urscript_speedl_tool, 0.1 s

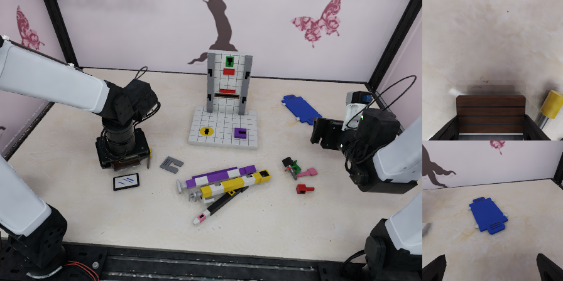R 335 449 546, 3 27 96, 99 10 -6, 94. L -202 518 462, -15 95 27, 91 3 41, 65. Camera 543, 2 69 72, 100 -3 0

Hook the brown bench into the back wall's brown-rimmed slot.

speedl(in_tool([-0.033, -0.174, 0.018, 0.79, -0.34, 0.12]), a=5) # right
rq_move(35) # right
speedl(in_tool([0.050, 0.080, -0.098, -0.34, 0.18, 1.05]), a=5) # left
rq_move(188) # left
